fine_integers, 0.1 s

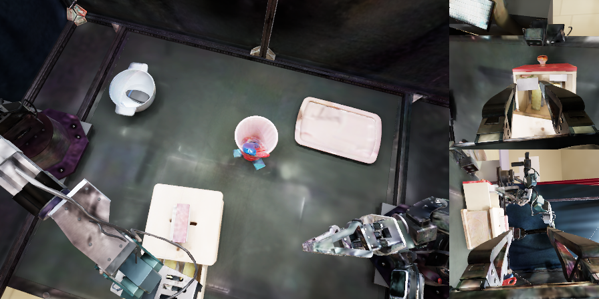R -73 -185 225, -50 87 -1, 0 1 100, 58. L -223 11 123, -31 -37 -88, -13 93 -35, 36. Camera -116 -45 723, 32 9 -94, 27 -96 0
-7251,-18478,22521,5074,-19394,-19171,5830,-22324,1123,12335,1061,-27575,5275,3570

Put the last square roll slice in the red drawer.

-7261,-18487,22532,5067,-19385,-19160,5770,-22102,1431,10154,1171,-27630,5069,2512
